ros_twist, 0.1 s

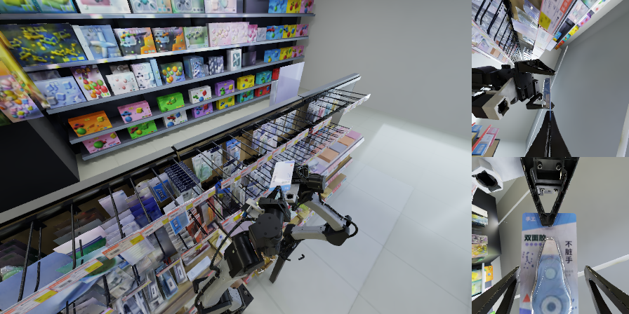R 78 -92 651, 8 72 69, -80 -36 47, 92. L 47 -22 638, 50 -86 11, 38 34 86, 2. Camera -133 322 1082, 58 -51 -64, -66 -75 0

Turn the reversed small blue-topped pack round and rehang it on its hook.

right_twist: {linear: {x: -0.007, y: -0.001, z: 0.002}, angular: {x: 0.00, y: -0.03, z: 0.01}}
right_gripper: {position: 0.093}
left_twist: {linear: {x: -0.004, y: 0.004, z: 0.003}, angular: {x: 0.00, y: 0.00, z: 0.00}}
left_gripper: {position: 0.000}
